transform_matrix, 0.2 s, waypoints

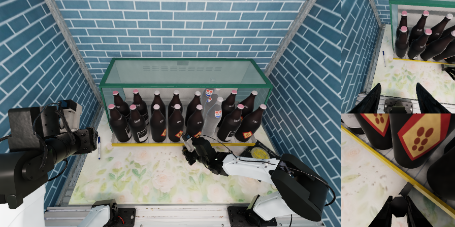R 290 -30 78, 57 48 -67, 65 -76 0, 23. L 188 327 394, 70 8 -71, 11 -99 0, 60. Camera -61 61 798, 65 -2 -76, -1 -100 1
right matrix: 0.509 0.649 0.565 0.290 0.436 -0.761 0.481 -0.030 0.742 0.001 -0.670 0.078; gripper: 0.023
left matrix: 0.702 0.110 0.704 0.188 0.080 -0.994 0.075 0.327 0.708 0.003 -0.706 0.394; gripper: 0.060

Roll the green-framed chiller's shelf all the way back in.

right matrix: 0.495 0.641 0.586 0.329 0.427 -0.767 0.479 -0.029 0.757 0.013 -0.654 0.076; gripper: 0.000
left matrix: 0.702 0.111 0.704 0.187 0.081 -0.994 0.075 0.327 0.708 0.004 -0.706 0.394
